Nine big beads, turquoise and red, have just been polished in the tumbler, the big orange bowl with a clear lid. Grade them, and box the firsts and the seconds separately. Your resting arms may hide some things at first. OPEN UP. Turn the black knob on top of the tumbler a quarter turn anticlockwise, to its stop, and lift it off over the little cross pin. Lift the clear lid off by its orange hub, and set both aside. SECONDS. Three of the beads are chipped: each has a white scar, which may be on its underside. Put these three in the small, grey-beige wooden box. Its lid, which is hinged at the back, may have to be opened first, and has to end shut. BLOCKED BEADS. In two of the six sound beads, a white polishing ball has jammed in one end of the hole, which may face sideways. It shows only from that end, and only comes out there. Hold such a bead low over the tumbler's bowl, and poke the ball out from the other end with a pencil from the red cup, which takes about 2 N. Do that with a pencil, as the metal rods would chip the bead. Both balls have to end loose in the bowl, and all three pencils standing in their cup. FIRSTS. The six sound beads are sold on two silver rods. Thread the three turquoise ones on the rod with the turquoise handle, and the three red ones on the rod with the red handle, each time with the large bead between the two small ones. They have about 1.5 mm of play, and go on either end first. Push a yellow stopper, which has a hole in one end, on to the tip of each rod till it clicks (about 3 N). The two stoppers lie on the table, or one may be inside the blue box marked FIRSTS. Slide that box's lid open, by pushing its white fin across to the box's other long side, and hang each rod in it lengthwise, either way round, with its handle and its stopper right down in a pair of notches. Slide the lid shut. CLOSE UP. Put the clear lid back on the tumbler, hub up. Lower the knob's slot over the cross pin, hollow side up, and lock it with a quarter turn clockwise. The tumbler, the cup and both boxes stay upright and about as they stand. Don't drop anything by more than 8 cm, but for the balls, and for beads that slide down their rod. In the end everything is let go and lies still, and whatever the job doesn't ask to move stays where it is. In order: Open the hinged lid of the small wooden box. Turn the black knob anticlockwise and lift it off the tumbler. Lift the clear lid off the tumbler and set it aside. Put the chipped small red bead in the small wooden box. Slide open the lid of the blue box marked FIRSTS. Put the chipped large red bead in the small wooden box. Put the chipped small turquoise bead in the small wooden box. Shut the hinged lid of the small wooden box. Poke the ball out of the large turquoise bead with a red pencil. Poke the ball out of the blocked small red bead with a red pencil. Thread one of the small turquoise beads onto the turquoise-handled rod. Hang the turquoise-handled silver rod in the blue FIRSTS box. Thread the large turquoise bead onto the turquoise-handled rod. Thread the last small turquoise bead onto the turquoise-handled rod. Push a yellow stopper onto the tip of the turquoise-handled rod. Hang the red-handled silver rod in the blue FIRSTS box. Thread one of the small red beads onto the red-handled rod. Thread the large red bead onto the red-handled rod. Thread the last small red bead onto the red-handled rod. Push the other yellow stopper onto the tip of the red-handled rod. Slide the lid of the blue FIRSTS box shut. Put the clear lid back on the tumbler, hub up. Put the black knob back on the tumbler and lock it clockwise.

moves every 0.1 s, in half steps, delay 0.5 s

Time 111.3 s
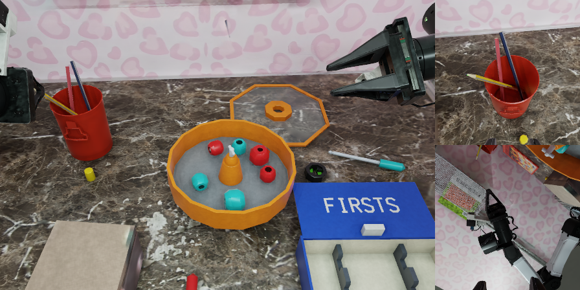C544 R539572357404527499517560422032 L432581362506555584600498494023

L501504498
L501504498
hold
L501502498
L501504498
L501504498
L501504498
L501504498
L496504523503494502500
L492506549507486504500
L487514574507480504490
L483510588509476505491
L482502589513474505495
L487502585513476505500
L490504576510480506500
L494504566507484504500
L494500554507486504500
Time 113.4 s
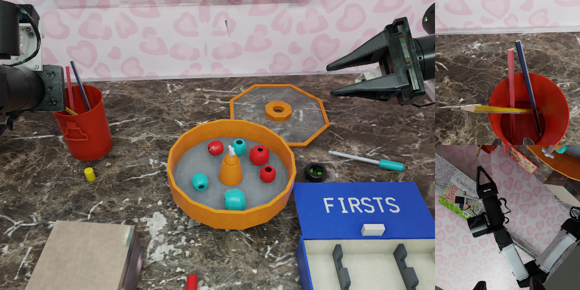C544 R539572357404527499517560422032 L430592380493558581600502506014

L498492527506492501500
L498492527506492501500
L499492525505492503500
L499496525505492503500
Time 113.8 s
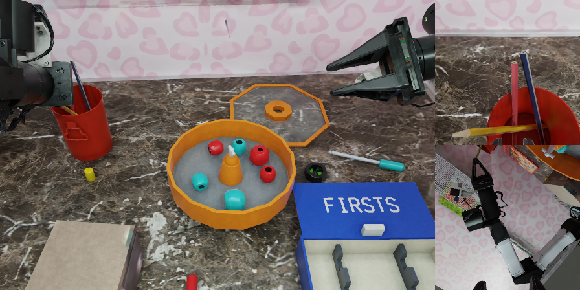C544 R539572357404527499517560422032 L430595385490559580599503510014

L499496518505494503500
L498494511505494503500
L499490509506494501500
L499488509506494501500
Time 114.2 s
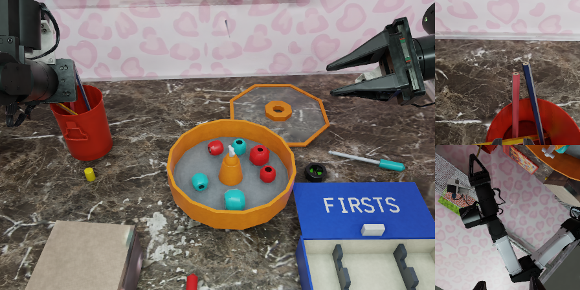C544 R539572357404527499517560422032 L429595389488558580599504512014

L499488509506496501500
L500488507506496501500
L500490507506496501500
L499492506
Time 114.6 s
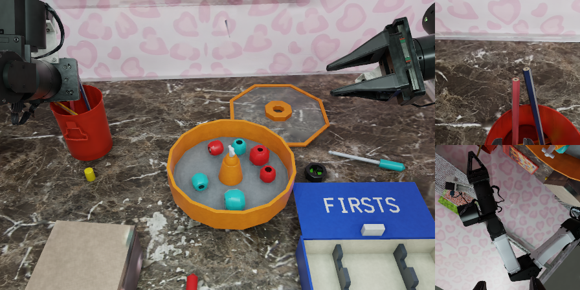C544 R539572357404527499517560422032 L429596390487558580599504513014

L500496504
hold
hold
hold
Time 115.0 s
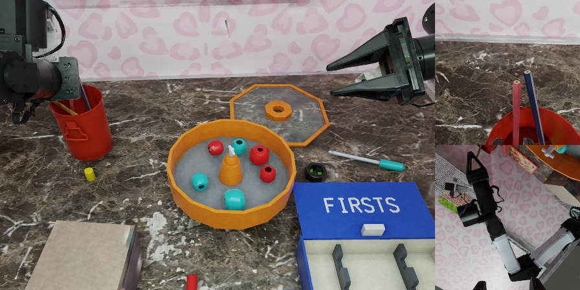C544 R539572357404527499517560422032 L429596391486557581599505514014

hold
L498508511
L494516522
L492522530
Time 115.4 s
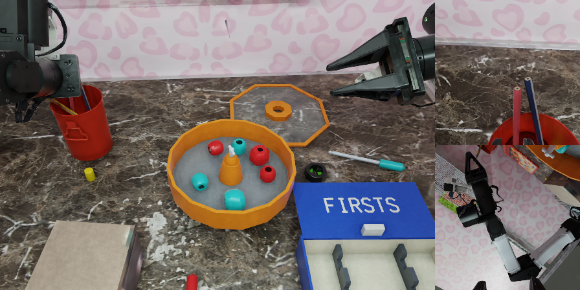C544 R539572357404527499517560422032 L429595392484556582599505516014

L489524531
L494514522
L492508521
L492504518
L491506520
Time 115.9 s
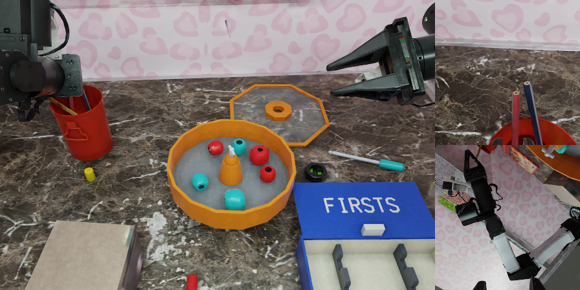C544 R539572357404527499517560422032 L429596394484556581599505516014

L493508512
L494508510
L494508510
L494508515
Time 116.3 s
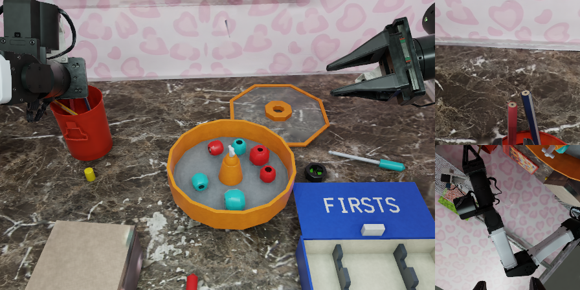C544 R539572357404527499517560422032 L429599397484556581599505516014

L493510517
L493508512
L494506506
L495502501
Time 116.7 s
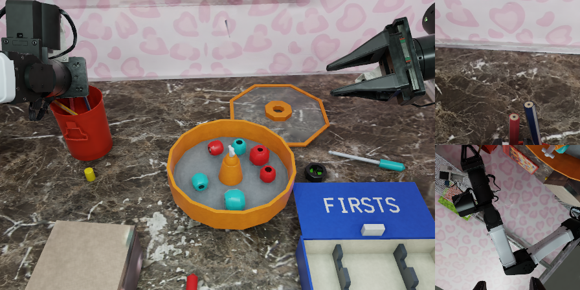C544 R539572357404527499517560422032 L429601399483556581598505517014

L495500501
L495500501
L495502501
hold
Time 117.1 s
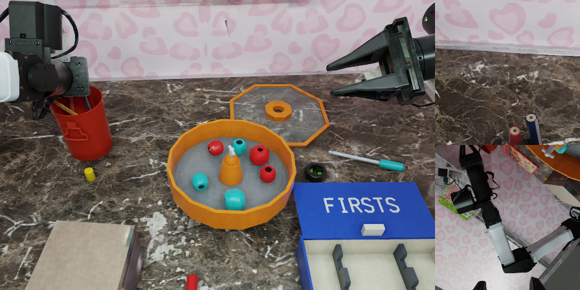C544 R539572357404527499517560422032 L428602401483556581598505517014

hold
hold
hold
hold
hold
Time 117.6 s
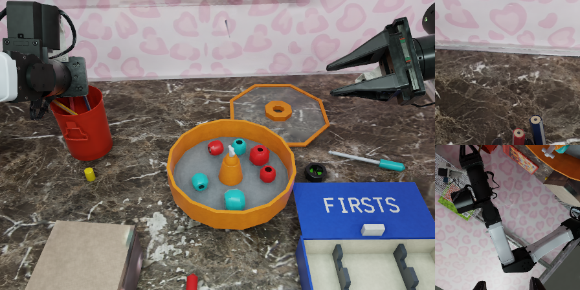C544 R539572357404527499517560422032 L427602401484556581598505517014

hold
R498512483518488490512 L500500500500500500485
R497526466534474478512 L500500500500500500485
R493540452549460468507 L500500500500500500494
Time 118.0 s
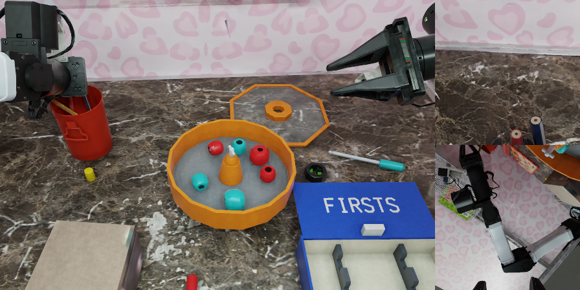C544 R539572357404527499517560422032 L427602402485556582599505516014

R487548444557450462500 L500500500500500500494
R484552444560446461500 L498500499500500500494
R485550447562444462500
R487546451562442465500 L502480497503500502494
R489542452561442466500 L507460492508500502494
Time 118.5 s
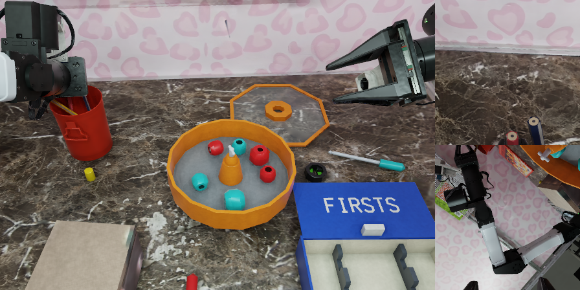C544 R539573355405531497524566429044 L427602402485556582599505515006

R487540455562440469500 L509440489511500502494
R487540460562438469500 L510420487515500502494
R486540469561436471500 L508396482520498502494
R486542473558434472500 L512382479524498502494
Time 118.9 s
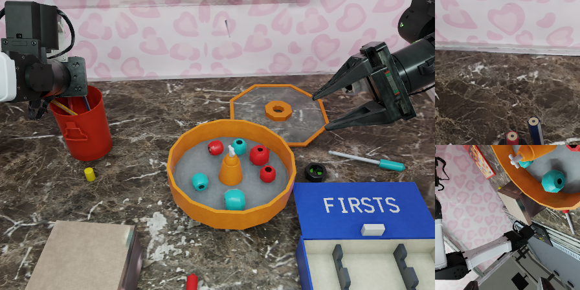C544 R535580348414549484551575457044 L428602402485556582599505515006

R486540480557434473500 L514372476526498504494
R485538486556432475500 L513372473526498504494
R482538494555430477500 L513370473526498504494
R478538501555430477500 L514370471526500504494
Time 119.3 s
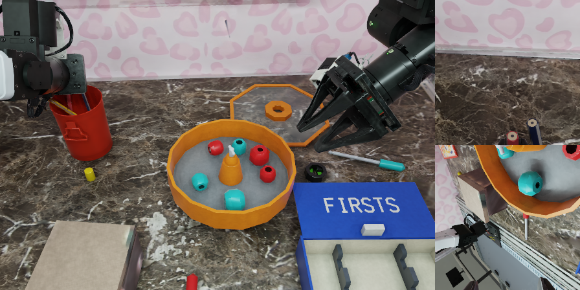C544 R530586342428565476568573496044 L428599401485554583599504515006

R476538509554428479500 L520384474521506500494
R475542515551428476500 L525402473514512499494
R473544522548426477500 L529424475506524494494
R471542525546426476500 L536440475499538490494
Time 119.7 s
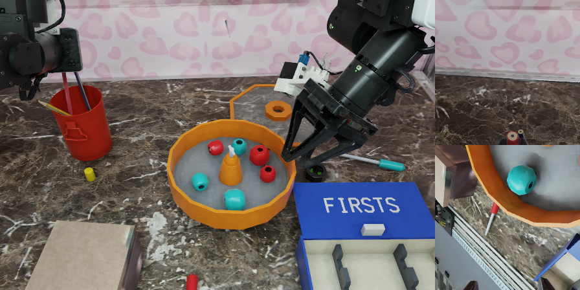C544 R526592337445579472570562536044 L430584400485544588599503515006

R469540528544424477500 L554452471495550485494
R468540530544424477500 L568456468494558483494
R466538534542424476500 L592468461493564480494
R465538535539426477500 L614476456493570480494
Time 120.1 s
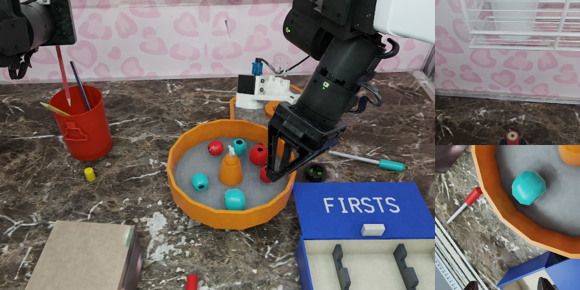C544 R520597336464590476552540575044 L432568398488534593599502512006

R465532533534436481500 L623484452493572480494
R470530527529446482500 L624486450493572480494
R483518518519468488500 L626490451493572480494
R491510511511484493500 L630500453492574479494
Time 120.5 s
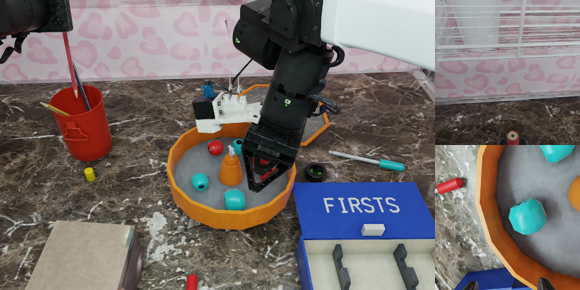C544 R514602338479596483526523594044 L438564398509537593600495492006

R499504509506494497500 L629514455489574480494
R502504508505498496500 L624526454484574479494
R500504507 L619526451484574479494
R500504507 L614520448484574479494
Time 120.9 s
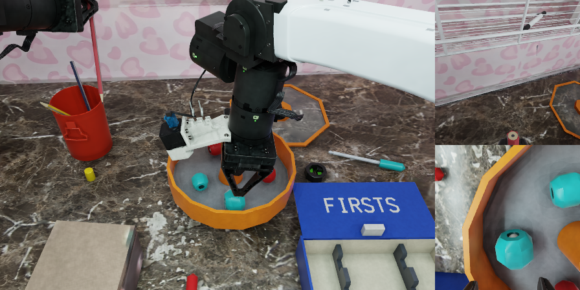C544 R507607341490599492497508600044 L453563393540537584591484463006

R501504505 L609518445484574479494
R500506504 L602518444484574479494
R499504502 L599520442484572479494
L594522442482572480494
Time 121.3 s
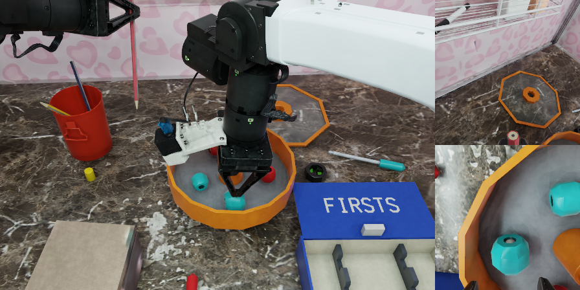C544 R507607341492599493494506600044 L470565390569534564572474436006

L587520454485562482494
L579516468488554486494
L552512470490536489494
L527506470490522494494
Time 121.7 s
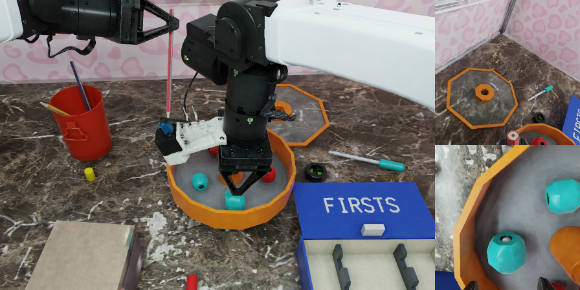C544 R507608342493600494494505600044 L485568387589529536545465418006

L510502467489514496494
L505498473490510497494
L504498477490508497494
L505498480492508498494
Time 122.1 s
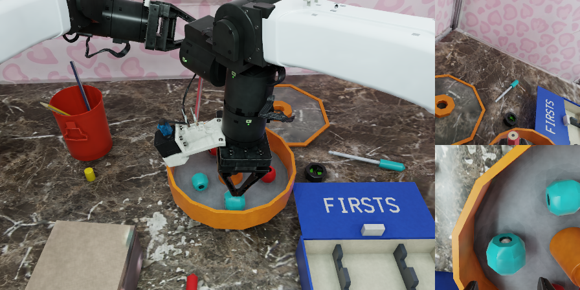C544 R507608342494600495493505600044 L498571386597523510518461410006

L504498481494506499494
L504496486496504500494
L505496491
L505494496
